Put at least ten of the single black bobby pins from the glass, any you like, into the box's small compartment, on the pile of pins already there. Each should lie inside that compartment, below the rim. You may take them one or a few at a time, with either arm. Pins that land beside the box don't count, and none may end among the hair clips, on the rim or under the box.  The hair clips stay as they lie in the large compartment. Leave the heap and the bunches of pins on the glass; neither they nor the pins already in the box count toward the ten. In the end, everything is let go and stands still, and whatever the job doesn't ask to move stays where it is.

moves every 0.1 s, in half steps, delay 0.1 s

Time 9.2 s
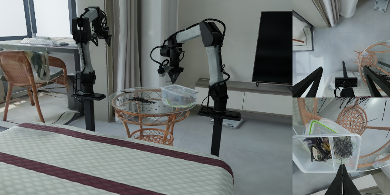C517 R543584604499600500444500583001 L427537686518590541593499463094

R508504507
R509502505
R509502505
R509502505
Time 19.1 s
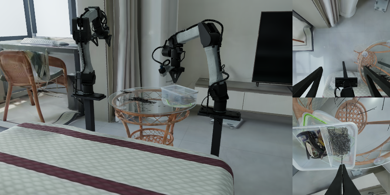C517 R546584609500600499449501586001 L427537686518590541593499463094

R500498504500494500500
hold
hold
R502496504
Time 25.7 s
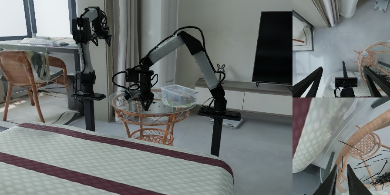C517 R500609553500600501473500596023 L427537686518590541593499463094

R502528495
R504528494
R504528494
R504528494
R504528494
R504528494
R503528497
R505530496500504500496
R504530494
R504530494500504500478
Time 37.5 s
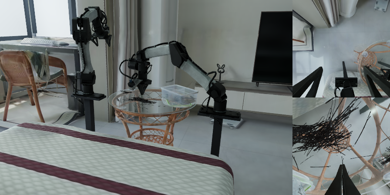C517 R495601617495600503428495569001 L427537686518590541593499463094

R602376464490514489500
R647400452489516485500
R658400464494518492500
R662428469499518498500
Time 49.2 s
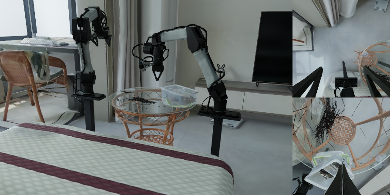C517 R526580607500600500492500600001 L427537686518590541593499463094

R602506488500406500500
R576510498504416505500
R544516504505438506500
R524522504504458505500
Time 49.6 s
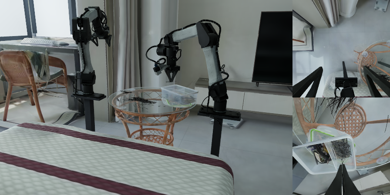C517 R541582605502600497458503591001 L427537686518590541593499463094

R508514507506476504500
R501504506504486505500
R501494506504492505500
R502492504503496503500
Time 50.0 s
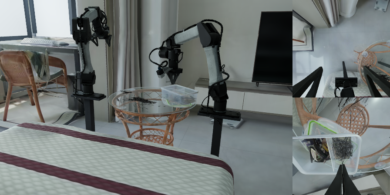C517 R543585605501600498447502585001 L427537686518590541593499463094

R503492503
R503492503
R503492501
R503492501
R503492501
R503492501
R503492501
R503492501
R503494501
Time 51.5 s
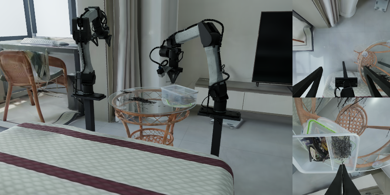C517 R543585605500600500446500584001 L427537686518590541593499463094

R476578482
R473580488
R475566498
R482558504
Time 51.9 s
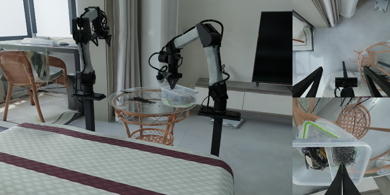C517 R542594603500600500445500583001 L427537686518590541593499463094

R486548502
R488540499
R491532495497502497514
R493530494497502497509
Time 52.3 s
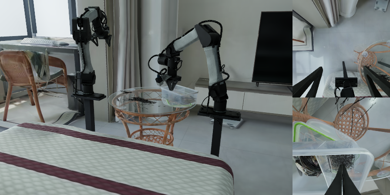C517 R540597604498600502445497584003 L427537686518590541593499463094

R496528491496502495505
R496526491494502496500
R496524491494502496500
R496524491494502496500
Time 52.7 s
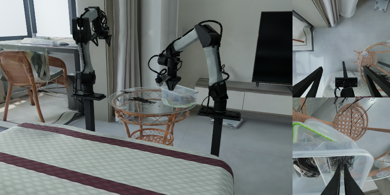C517 R540597604498600502445497584008 L427537686518590541593499463094

R496524491494502496500
R496524491493502494500
R496500491493502494500
R496470491496502495500
R490418492497506497500
R485374492497512497500
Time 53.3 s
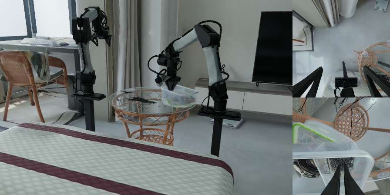C517 R539595605498600502446498584008 L427537686518590541593499463094

R444384484496536495508
R411416469491556495508
R386480458485574492511
R380534456481584487507
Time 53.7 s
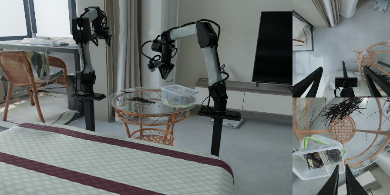C517 R523577605492599507461491592018 L427537686518590541593499463094

R418590465481592487500
R448620473486596489500
R477618484492576493500
R479612492497554499500
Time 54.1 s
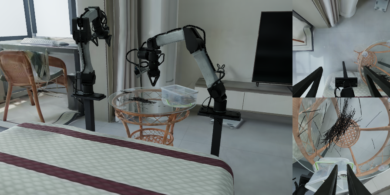C517 R513591600501600500500500600021 L427537686518590541593499463094

R480592500501532502500
R478576501502518504500
R478562504502510504500
R482554499501506502500
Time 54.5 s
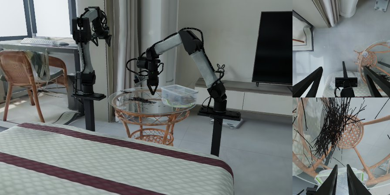C517 R512601600500600500512500599021 L427537686518590541593499463094

R486548498
R489544496
R491544495
R495544494
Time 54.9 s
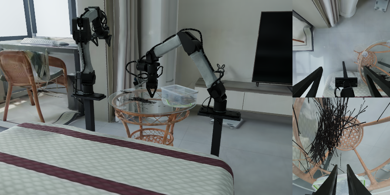C517 R511605601499600502514499599021 L427537686518590541593499463094

R497550493
R494554492
R494546492
R495536494
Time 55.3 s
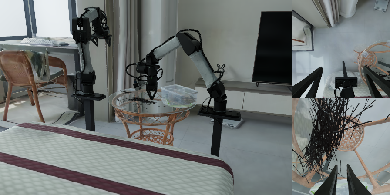C517 R511609601499600502514499599021 L427537686518590541593499463094

R496532491
R498532490
R496532491
R498532490
R498532490
R498532490
R496532491497500497496
R498534490
R497534493497502497480
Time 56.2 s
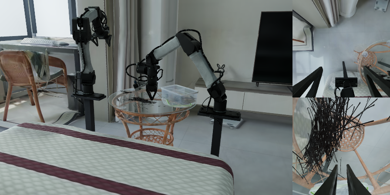C517 R511609600499600501514499599019 L427537686518590541593499463094

R497534493497502497482
R499534494498502496495
R499534494
R500534496
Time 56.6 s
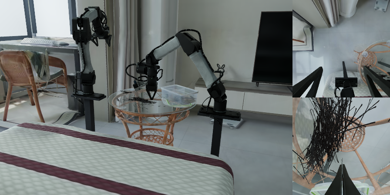C517 R510609600498600501514499599001 L427537686518590541593499463094

R499534494
R499508494
R499484494
R500434496498488496500
R500386496498474496500
R511346499499458498500
R531330496498444496500
R585360498497438493500
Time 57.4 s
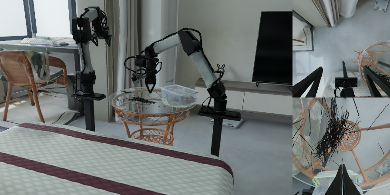C517 R508592602496600502499498600001 L427537686518590541593499463094

R629400506496434491500
R665450514494432487500
R671486518494430487500
R641508514496432491500
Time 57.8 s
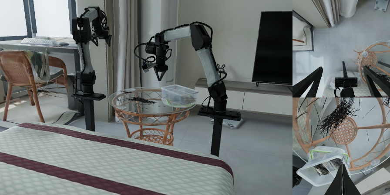C517 R526580606497600502475497597001 L427537686518590541593499463094

R609516511497436495500
R561518512501452502500
R529520511503466503500
R507512510504478505500
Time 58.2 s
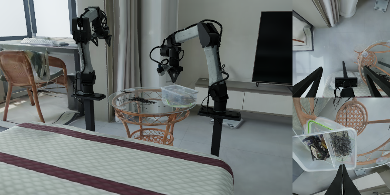C517 R545584607502600497453503588001 L427537686518590541593499463094

R499502507504486505500
R496494506506492504500
R497494503503496503500
R499494503
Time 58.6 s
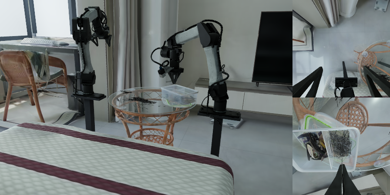C517 R545585608501600498447502585001 L427537686518590541593499463094

R500492500
R500492500
R500492500
R500492500
R500492500
R500492500
R500494500
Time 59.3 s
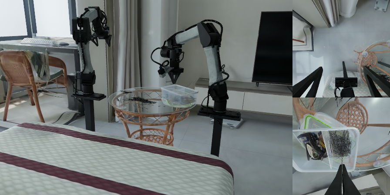C517 R545585608500600499446501584001 L427537686518590541593499463094

hold
hold
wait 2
R500528500
R502558499
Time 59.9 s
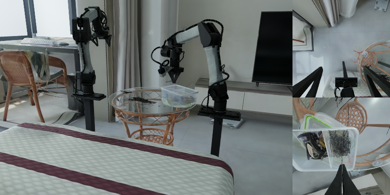C517 R545585608500600500446500584001 L427537686518590541593499463094

R500576500
R496578506
R491562513
R491554513
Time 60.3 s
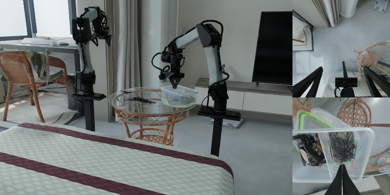C517 R546594607500600499446500584001 L427537686518590541593499463094

R493544510
R496538506
R499534503497500497514
R500530500496500495508
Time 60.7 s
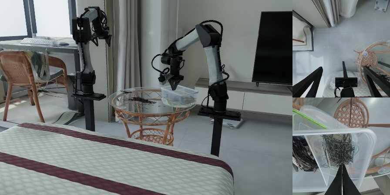C517 R545596608498600502446497584003 L427537686518590541593499463094

R502530499494500496505
R503528497494500496500
R503528497493500494500
R505528496493500494500
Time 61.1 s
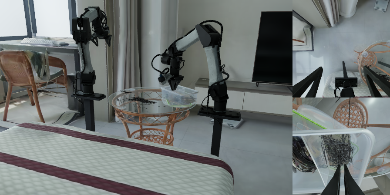C517 R545597608498600503446496584008 L427537686518590541593499463094

R505528496493500494500
R505502496493500494500
R505476496493500494500
R497426493493500494500
R490382492494500496500
R448396469493498494509
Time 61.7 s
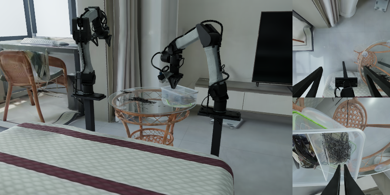C517 R543591610497600503446496584008 L427537686518590541593499463094

R415432440490496492509
R388486415486496489512
R382530416483500486508
R417592439484506485500
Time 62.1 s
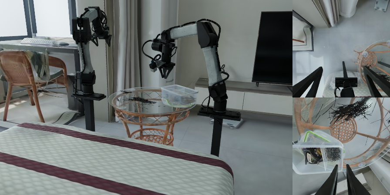C517 R524578602494600505439493579023 L427537686518590541593499463094

R444630460488508488500
R470634479492510493500
R476628491497510497500
R477604502500508500500
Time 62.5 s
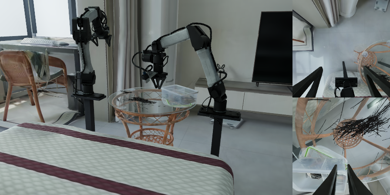C517 R520594596501600499440501580023 L427537686518590541593499463094

R477584502
R479568503
R487562500
R489556496
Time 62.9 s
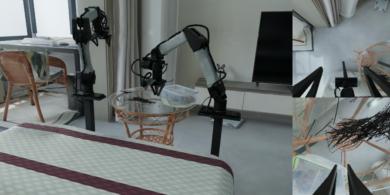C517 R518602597498600501441498581023 L427537686518590541593499463094

R493554494
R495552494496502495500
R498552492496502495500
R498556492496502495500
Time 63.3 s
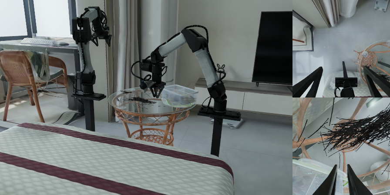C517 R517605598497600502441497581023 L427537686518590541593499463094

R499560489495502494500
R498554492495502494500
R498546492496502495500
R499536489496502495500
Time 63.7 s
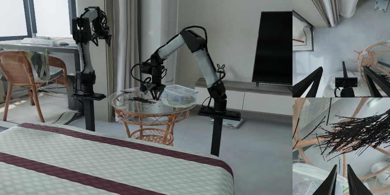C517 R517609598498600502441497581023 L427537686518590541593499463094

R499532489496502495500
R499532489496502495500
R501532488496502495500
R499532489496502495500
R499532489496502495500
R501532488495502494496
R501534488496502495500
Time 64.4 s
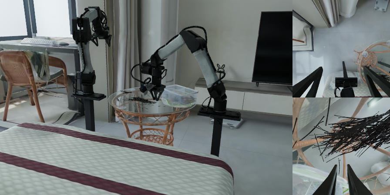C517 R517609598498600502441497581023 L427537686518590541593499463094

R499534489496502495477
R501534488496502495480
R502534490495502494494
R502534490495502494500
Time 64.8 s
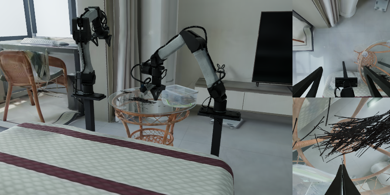C517 R517609598497600502441497581001 L427537686518590541593499463094

R502534490495502494500
R502534490495502494500
R500510491495502494500
R500486491496502495500
R502440490496502495500
R505394491496502495500
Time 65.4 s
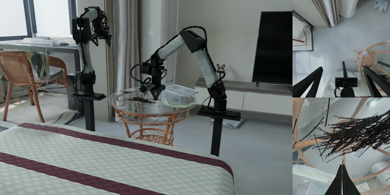C517 R517609598498600501441498581001 L427537686518590541593499463094

R508356494
R519334493
R564350501496502495500
R604374511495502494500
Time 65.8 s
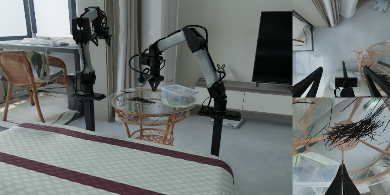C517 R514592599497600502441496581001 L427537686518590541593499463094

R643422522494502492500
R653456530495500494500
R637488520495496494500
R610502513496492495500
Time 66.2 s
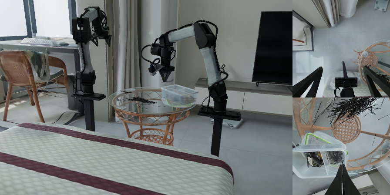C517 R533582606498600501446498584001 L427537686518590541593499463094

R565508507497490499500
R534508506501490502500
R511498506504492505500
R504488505507494506500
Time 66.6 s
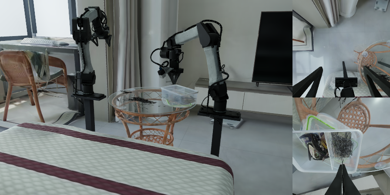C517 R545586607502600497445504583001 L427537686518590541593499463094

R502482504507496506500
R503480503506496504500
R503478503504498505500
R503478501504498505500
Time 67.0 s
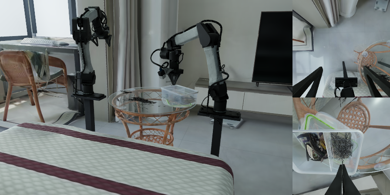C517 R545587607502600497443503582001 L427537686518590541593499463094

R504478500504498505500
R504478500504498505500
R503478501504498505500
R503478503504498505500
R503478501504500505500
R504478500504500505500
R503478501504500505500
R505478502504500505500
R503478501504500505500
R503478501504500505500
R504478500504500505500
R504478500504500505500
R503478501504500505500
R503478501504500505500
R503478501504500505500
R503478501504500505500
R504478500504500505500
R503480501
R504486500
R504494500
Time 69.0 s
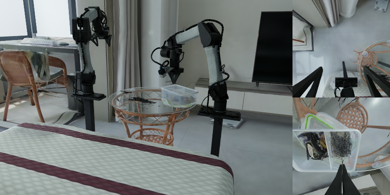C517 R545585607500600499443500582001 L427537686518590541593499463094

R504496498
R504496498
R502496499
R502524499500496500500
R502550499500492500500
R502570499500492500500
R498572505501494502500
